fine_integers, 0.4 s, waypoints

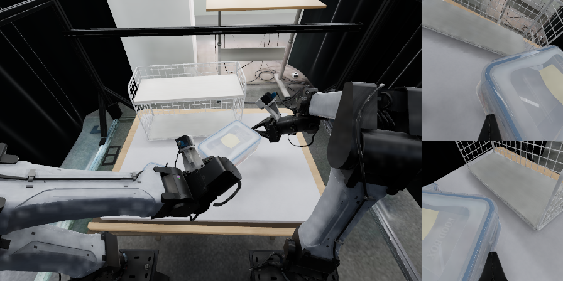R 388 -167 125, 29 81 -51, 84 -47 -27, 0. L 251 0 128, 85 -2 -53, 20 -91 36, 0. Camera -55 -34 585, 65 2 -76, 1 -100 -2
38772,-16746,12452,-20240,-9969,-9188,0,25052,44,12786,25119,5278,13850,0

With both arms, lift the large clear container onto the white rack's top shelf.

36825,-14517,14735,-19648,-9587,-8348,0,25395,-1714,15357,24189,5341,13289,0
